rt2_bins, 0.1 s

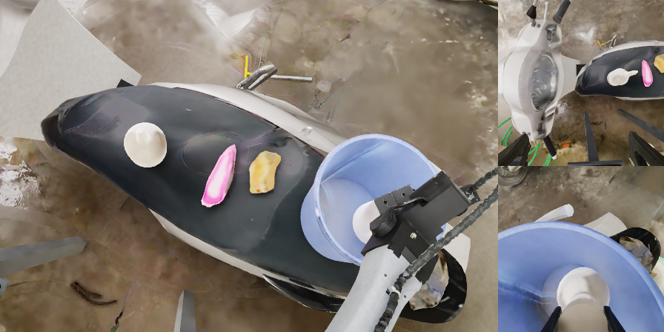R 462 -450 1089, 35 -42 -84, -65 -75 10, 38. L 275 271 1321, 48 -1 -87, -3 -100 -1, 93. Camera 280 -104 1853, 16 -6 -99, 44 -89 13

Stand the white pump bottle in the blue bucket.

0 128 128 124 128 128 128 255 128 128 128 128 128 128 0
